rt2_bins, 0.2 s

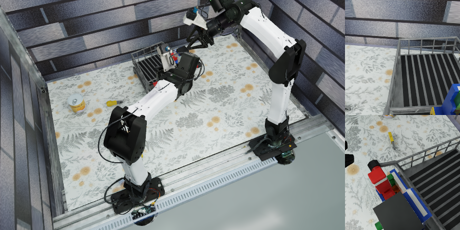R 384 -70 323, 27 74 -62, 92 -38 -5, 47. L 348 71 272, 93 14 -35, 14 -99 -3, 26. Camera -344 303 955, 55 -22 -81, -38 -92 0

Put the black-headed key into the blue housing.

0 128 128 128 128 128 128 126 134 144 119 150 146 119 186
